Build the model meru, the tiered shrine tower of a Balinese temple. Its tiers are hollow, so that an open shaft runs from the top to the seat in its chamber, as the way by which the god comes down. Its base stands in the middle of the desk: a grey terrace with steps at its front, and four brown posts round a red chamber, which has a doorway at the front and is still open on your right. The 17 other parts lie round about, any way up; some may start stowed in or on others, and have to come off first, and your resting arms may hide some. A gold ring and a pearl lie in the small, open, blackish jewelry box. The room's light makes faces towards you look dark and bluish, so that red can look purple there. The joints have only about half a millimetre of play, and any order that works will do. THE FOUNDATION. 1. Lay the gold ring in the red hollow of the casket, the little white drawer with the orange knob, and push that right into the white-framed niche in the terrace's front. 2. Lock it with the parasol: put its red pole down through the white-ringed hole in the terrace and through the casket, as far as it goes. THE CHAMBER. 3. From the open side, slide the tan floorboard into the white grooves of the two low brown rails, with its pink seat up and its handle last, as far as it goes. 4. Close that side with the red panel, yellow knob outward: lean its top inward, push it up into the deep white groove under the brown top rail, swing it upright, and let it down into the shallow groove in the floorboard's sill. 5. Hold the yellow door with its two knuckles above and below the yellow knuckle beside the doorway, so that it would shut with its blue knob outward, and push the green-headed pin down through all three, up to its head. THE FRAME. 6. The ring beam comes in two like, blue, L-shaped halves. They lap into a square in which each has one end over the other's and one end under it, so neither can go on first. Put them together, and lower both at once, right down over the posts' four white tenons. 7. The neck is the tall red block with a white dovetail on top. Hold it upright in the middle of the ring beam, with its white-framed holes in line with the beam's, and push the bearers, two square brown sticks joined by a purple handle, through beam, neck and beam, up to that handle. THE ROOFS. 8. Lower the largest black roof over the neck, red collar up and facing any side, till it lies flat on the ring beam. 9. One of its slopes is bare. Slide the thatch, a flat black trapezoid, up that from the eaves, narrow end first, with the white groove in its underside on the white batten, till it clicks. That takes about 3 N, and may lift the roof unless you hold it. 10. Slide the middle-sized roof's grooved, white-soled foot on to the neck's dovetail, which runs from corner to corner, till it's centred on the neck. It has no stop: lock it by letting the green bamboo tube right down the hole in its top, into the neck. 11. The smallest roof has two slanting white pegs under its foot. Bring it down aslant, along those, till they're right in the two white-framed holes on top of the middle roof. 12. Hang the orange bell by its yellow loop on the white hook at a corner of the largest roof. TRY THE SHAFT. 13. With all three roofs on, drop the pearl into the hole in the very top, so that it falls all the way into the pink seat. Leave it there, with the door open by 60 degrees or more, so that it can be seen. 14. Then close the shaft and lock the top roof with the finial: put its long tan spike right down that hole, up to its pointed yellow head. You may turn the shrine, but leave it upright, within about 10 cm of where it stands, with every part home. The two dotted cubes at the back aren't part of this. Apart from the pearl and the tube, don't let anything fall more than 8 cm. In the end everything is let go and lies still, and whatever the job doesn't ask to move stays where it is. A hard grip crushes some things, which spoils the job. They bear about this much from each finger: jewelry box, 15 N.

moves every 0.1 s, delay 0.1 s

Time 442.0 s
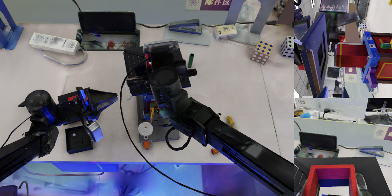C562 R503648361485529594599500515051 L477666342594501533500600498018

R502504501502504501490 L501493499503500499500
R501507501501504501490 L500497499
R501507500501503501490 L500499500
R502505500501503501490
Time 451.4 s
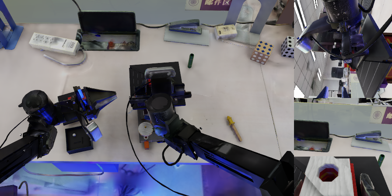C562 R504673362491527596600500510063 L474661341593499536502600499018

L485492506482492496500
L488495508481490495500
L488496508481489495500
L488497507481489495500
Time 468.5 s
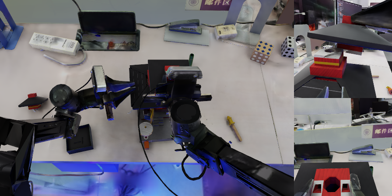C562 R513653353490515598599513508039 L489670352596488524524501403018

R495500503499500498490
R496501503498500497490
R496501502498500496490
R496501502497500496490
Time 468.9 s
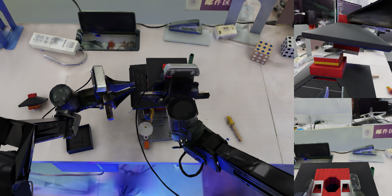C562 R512653354490516598599512508039 L489670352596488524524501403018

R497501502497500495490
R497502501497500495490
R497502502497500496490
R496501502497500496490
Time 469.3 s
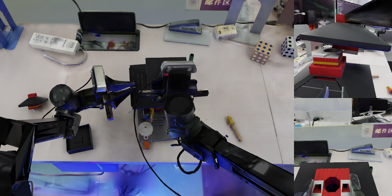C562 R511653355491520598599508507039 L489670352596488524524501403018

R496501502496500496490
R496501502496500496490
R496501502497499496490
R496500502497500496490
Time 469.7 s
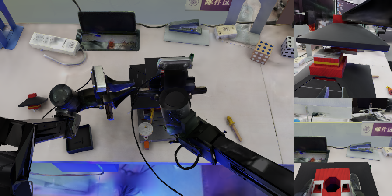C562 R510653355492524597600504507039 L489670352596488524524501403018

R496500502497500496490
R497500502497500496490
R497500502498500497490
R496500503
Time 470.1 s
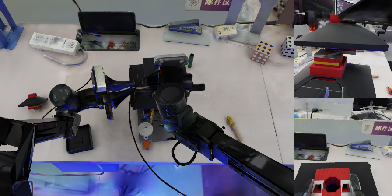C562 R509652356492527596600501508039 L489670352596488524524501403018

R497501502
hold
hold
hold
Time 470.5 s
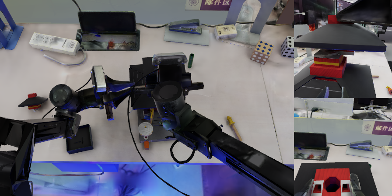C562 R509652357493527596600501508039 L489670352596488524524501403018

R497500502
R495500503
R495500504501500500490
R495500504
R497500502
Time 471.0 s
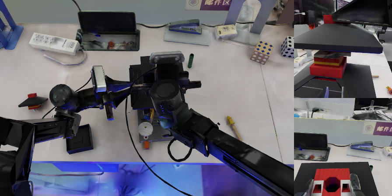C562 R507653358492527596600501508039 L489670352596488524524501403018

hold
hold
hold
R499500500501500500514
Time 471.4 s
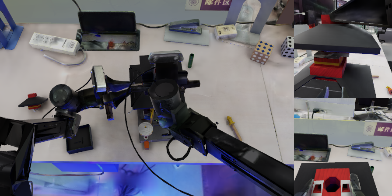C562 R507653358492527596600501508039 L489670352596488524524501403018

R499500500500501500514
R500501500500501500510
R501502500
R501502500
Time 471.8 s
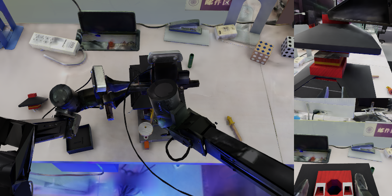C562 R506652358492526596600501507051 L489670352596488524524501403018

R501502500
R501502500
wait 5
R501498490
R502496480
R503482470500499501500
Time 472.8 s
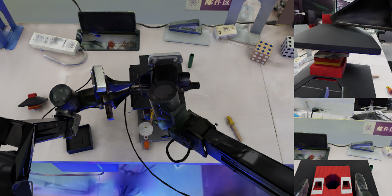C562 R507653355493527596600500507051 L489670352596488524524501403018

R504471467500498501500
R509471483497492499500
R512477501494486497500
R513492509493482496487
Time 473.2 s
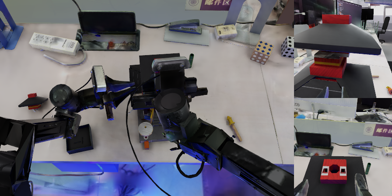C562 R510643349486530594599500515051 L489670352596488524524501403018

R510503505494479496487
R508509501496478497482
R508510498497478498488
R508509494499477499483
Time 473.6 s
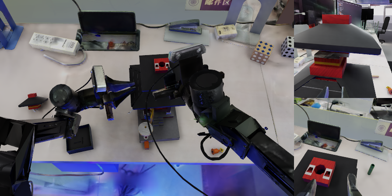C562 R516646351465538586593499538029 L489670352596488524524501403018

R508507491500477500488
R508506488502477501491
R508507486503477502500
R506511485504480502500
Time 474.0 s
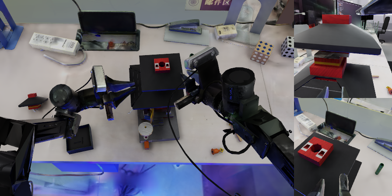C562 R522651348445539574580501560015 L489670352596488524524501403018

R503511486504484503500
R501509489504487503500
R501505491505490502500
R499500494504493501500
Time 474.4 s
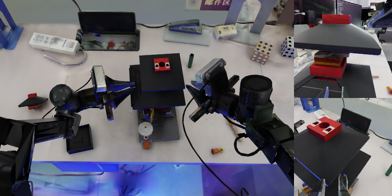C562 R525657344434536565571502571015 L489670352596488524524501403018

R497500497503495501500
R496502498503496501500
R496504499502496501500
R495504499502496501500
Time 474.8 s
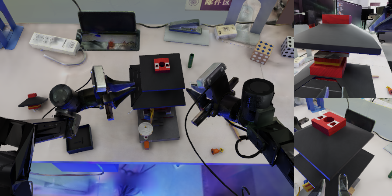C562 R524659343431535564568501573015 L489670352596488524524501403018

R496504499502496502500
R496504499502496501500
R496501500502497501500
R497498499502497501500
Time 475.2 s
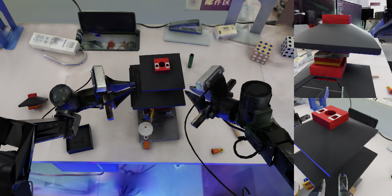C562 R524662344430534563567501574015 L489670352596488524524501403018

R497497499502498501500
R497498498
R498498499
R498497499
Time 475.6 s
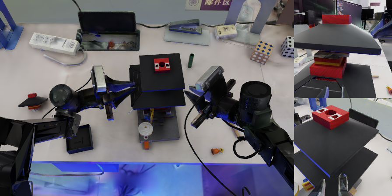C562 R524662344430534563567500575015 L489670352596488524524501403018

R498497499
R499498499
hold
hold
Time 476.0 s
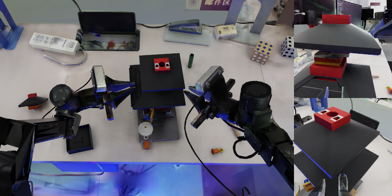C562 R523661344429533562566500575015 L489670352596488524524501403018

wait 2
R497499502
R494499504500499500500
R493499505
R494500505
R495500505
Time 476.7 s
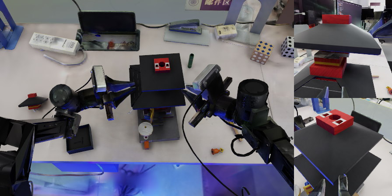C562 R521661345428533561564500577015 L489670352596488524524501403018

R496500505
R497500505
R497500505
R496501504
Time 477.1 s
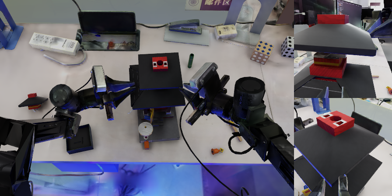C562 R520661346428533561564499577015 L489670352596488524524501403018

R496501504
R496501505
R496501505
R498501503
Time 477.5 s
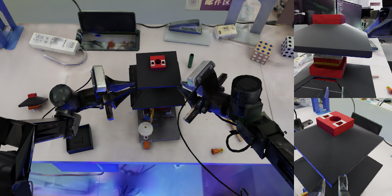C562 R518661347428532561564499577015 L489670352596488524524501403018

R499501502
R501501500
R503501499
R503501500
R502501500
R501502500
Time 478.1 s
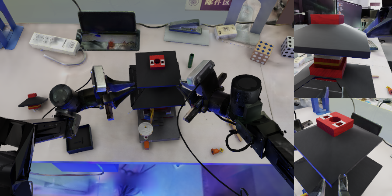C562 R518660347428532561564499576015 L489670352596488524524501403018

R501502500
R501502500
R501502500
R500502499
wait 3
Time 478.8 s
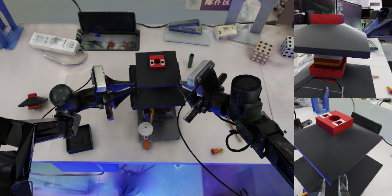C562 R518661347428533561565500576015 L489670352596488524524501403018

hold
R507490495
R512479491
R513483507
R510494525500497501500
R508505528
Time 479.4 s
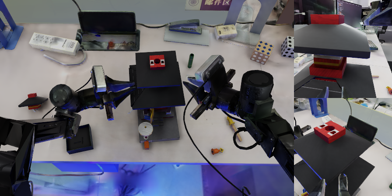C562 R523656350428533562566501576015 L489670352596488524524501403018

R505508527501497500507
R504509529502497501507
R505511532503497501500
R506512532503497501508
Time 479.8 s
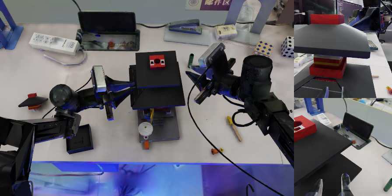C562 R526661362427533560564502576021 L489670352596488524524501403018

R507513531503497501508
R508514530503497501505
R509516528503497501508
R509518527504497501508
